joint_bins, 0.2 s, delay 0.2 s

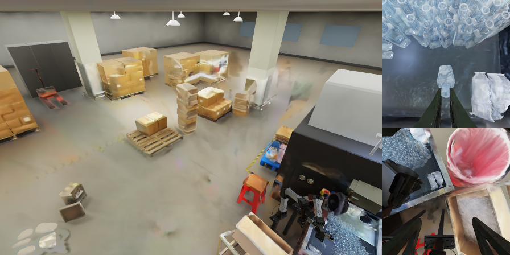R joints -13 78 99 -83 -5 -12, 280 -241 309, 47 -2 -88, -1 -100 1, 92. L joints -40 120 94 -46 -27 -60, 407 -46 79, 49 19 -85, 40 -91 3, 16. Camera 671 -1676 2077, -76 36 -54, 43 90 0

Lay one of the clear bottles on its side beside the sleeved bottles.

128 128 128 128 128 128 255 121 130 116 144 125 130 39
